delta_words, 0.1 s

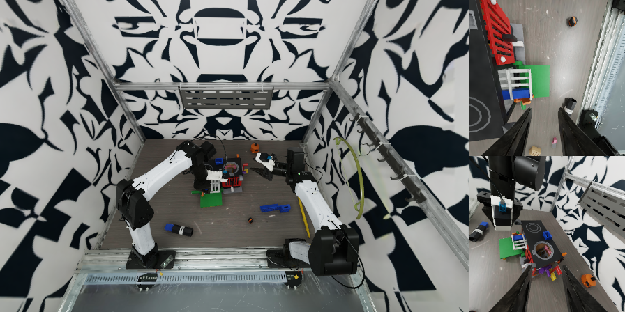R 96 614 457, -86 29 42, 33 -32 89, 43. L -112 707 388, 19 98 -10, 6 -12 -99, 43. Camera 891, 1 77 63, 100 -1 0

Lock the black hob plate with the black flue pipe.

R right 0 tipaway 0 close 1 L left 38 down 37 near 54 tipaway 3 cw 3 tipleft 20 open 1
